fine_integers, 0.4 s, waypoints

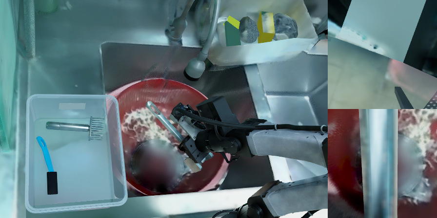R 244 -272 310, 34 8 -94, 32 -95 4, 22. L 270 478 621, 44 -2 -90, 1 -100 3, 92. Camera 75 193 1175, 28 -45 -85, -46 -84 29
24430,-27161,30963,-30302,-5135,-5527,2161,27010,47773,62102,30383,265,6968,9159

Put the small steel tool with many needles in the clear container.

25594,-17704,43842,-31065,-3239,-6546,0,27022,47762,62126,30384,262,6968,9180
